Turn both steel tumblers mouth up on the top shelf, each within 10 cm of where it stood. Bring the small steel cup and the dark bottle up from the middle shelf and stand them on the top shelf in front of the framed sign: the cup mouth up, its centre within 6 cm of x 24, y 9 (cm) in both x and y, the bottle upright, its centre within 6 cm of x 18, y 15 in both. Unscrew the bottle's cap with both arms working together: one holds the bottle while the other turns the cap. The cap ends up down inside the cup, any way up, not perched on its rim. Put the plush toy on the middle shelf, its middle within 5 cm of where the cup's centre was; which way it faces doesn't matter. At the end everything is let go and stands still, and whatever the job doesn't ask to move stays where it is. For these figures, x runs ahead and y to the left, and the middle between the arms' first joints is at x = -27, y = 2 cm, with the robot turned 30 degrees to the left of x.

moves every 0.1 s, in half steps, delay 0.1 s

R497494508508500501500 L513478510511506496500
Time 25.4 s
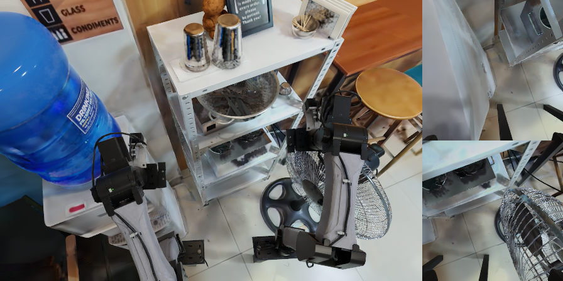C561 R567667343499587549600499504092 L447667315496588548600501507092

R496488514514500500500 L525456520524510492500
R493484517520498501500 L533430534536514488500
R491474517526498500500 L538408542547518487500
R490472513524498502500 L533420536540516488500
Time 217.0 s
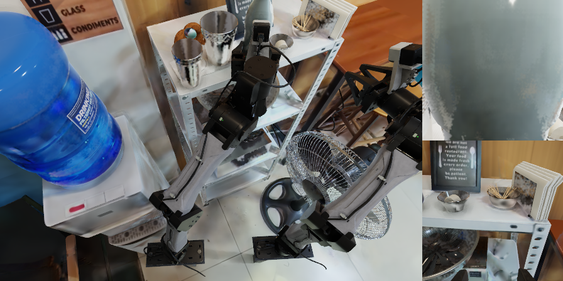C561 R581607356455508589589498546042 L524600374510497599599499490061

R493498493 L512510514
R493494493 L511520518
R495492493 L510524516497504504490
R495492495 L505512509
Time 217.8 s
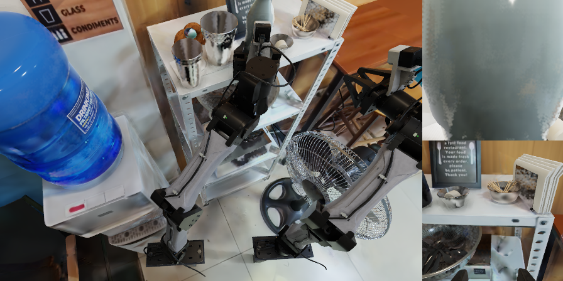C561 R581608356454509588589501547042 L525603377510496599600499490061

R498496498 L502504498498506502490
L502504498
L502504498
L501504496
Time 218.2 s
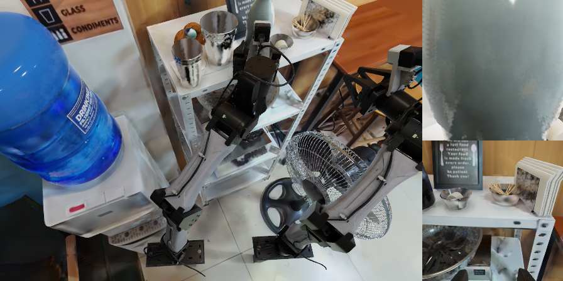C561 R581607355454509588589500547042 L525603377512496599599499488061

L501506496
L498504498
L500504500
L500504500
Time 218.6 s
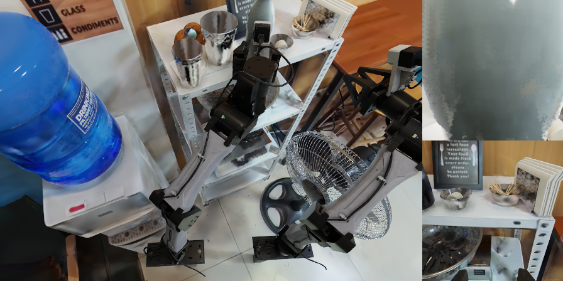C561 R581607355454509588589500547042 L525603377513497599599500487061

hold
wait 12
L500502500498500502514
L500502502498500500514
L502502502500500500512
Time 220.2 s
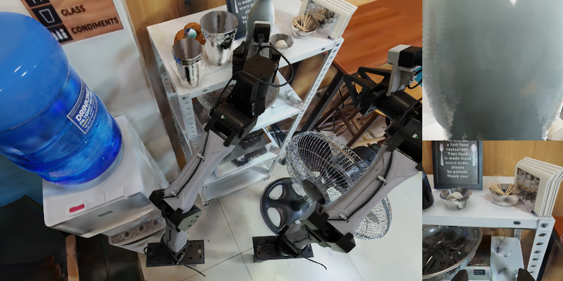C561 R581607355454509588589500547042 L525603377513497599599500487067

L503502505
L505502505
L505502505
L500500488500498500500
L495496471
L488492447498496502500
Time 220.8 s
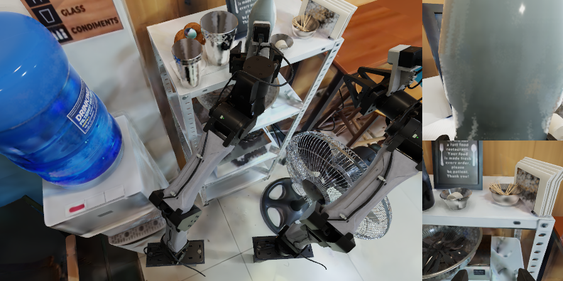C561 R581607355454509588589500547042 L525603376513498599599501487073

L484482424
L474480409496500501500
L464490405493500503500
L465502417491500505500
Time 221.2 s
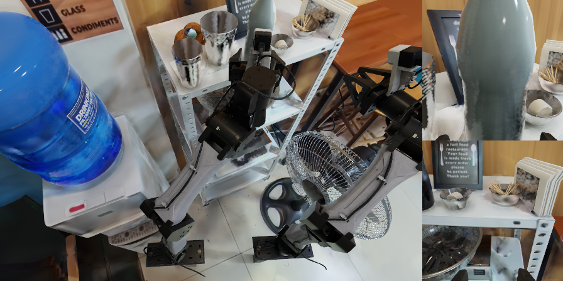C561 R581607355454509588589500547042 L523600365514498599599500486073

L466516422489502506500
L467524426487504508500
L467530428486506510500
L456528432487510508500
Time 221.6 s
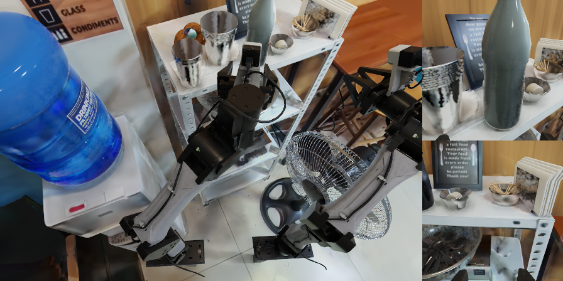C561 R581607355454509588589500547042 L517598352517501598598500483073

L444530434487512506500
L448528443489514506500
L444526457489516504500
L442526472489520504500
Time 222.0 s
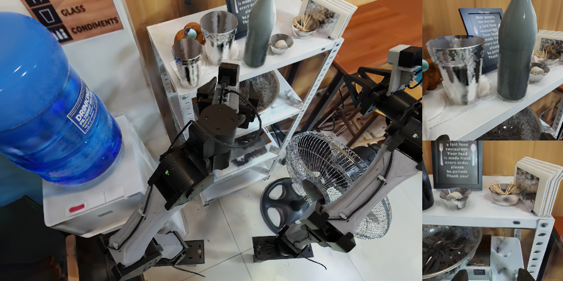C561 R581607355454509588589500547042 L507599340522504598598500478073

L450530486489518504500
L453526492491520505500
L454522497493520503500
L463520502493518505500
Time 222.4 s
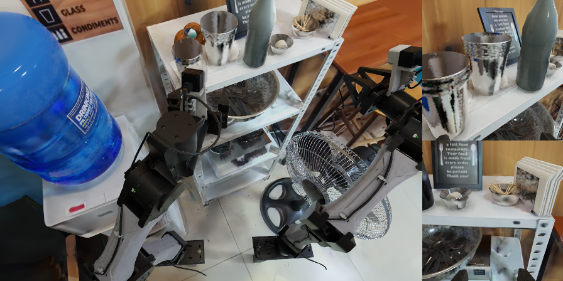C561 R581607355454509588589500547042 L493599338523504597597498477073

L465514503497520504500
L463508504499522504500
L475508504499520506500
L478504509503520507500
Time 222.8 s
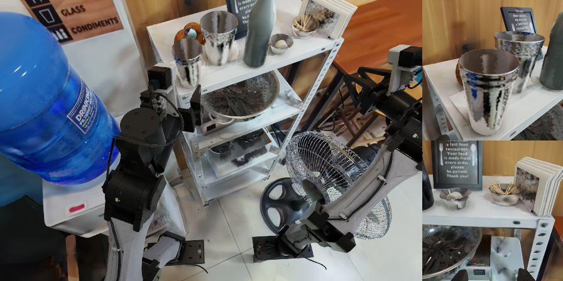C561 R581607355454509588589500547042 L481599339522505597597497478073

L477502515505522507500
L475500516505518507500
L473494528507518505500
L477492541509520507500
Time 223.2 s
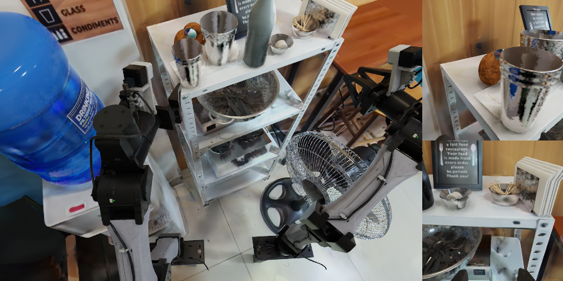C561 R581607355454509588589500547042 L470600341522505597597497478073

L458494558509516507500
L477496545509514507500
L485498558507516507500
L487500571507516505500
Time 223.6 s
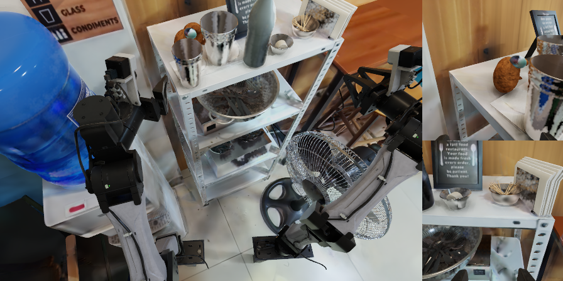C561 R581607355454509588589500547042 L463600347524503597597498476073

L475492579511514506500
L480490560511510506500
L498488562511516506500
L517482561513522506500
